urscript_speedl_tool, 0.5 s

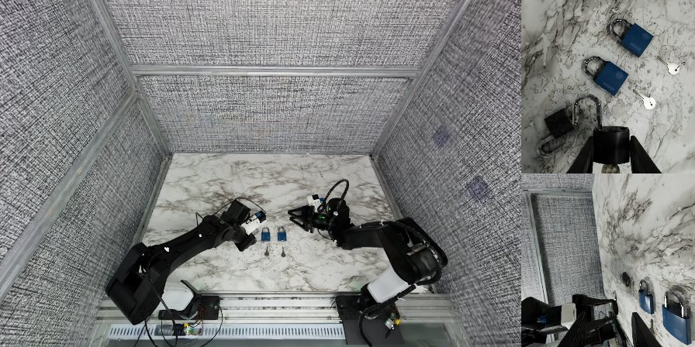R 130 779 423, -90 28 35, 25 96 -11, 38. L -34 817 343, 42 89 20, 56 -8 -82, 32. Camera 887, 0 77 64, 100 -1 0

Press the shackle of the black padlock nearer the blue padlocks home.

speedl(in_tool([-0.056, -0.006, -0.020, 0.06, -0.20, -0.06]), a=5) # right
rq_move(151) # right
speedl(in_tool([0.041, -0.014, 0.018, -0.40, 0.06, 0.63]), a=5) # left
rq_move(255) # left
